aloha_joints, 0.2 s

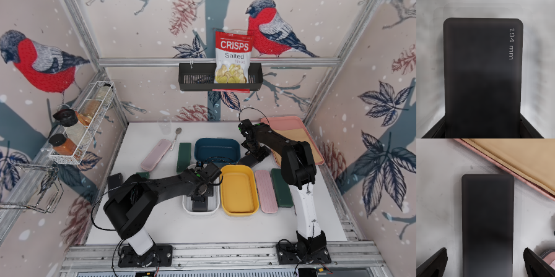R joints 20 133 109 -60 22 75, 464 -198 49, 21 -31 -93, -83 -56 0, 91. L joints -47 95 54 -34 -16 -43, 257 100 53, 36 1 -93, -2 -100 -1, 69. Camera -128 74 882, 64 -1 -77, -2 -100 1
[-0.816, 1.654, 0.945, -0.599, -0.275, -0.759, 0.75, 0.358, 2.315, 1.899, -1.047, 0.383, 1.310, 1.00]

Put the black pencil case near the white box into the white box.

[-0.817, 1.713, 0.910, -0.487, -0.274, -0.755, 0.30, 0.343, 2.334, 1.844, -0.967, 0.376, 1.290, 1.00]
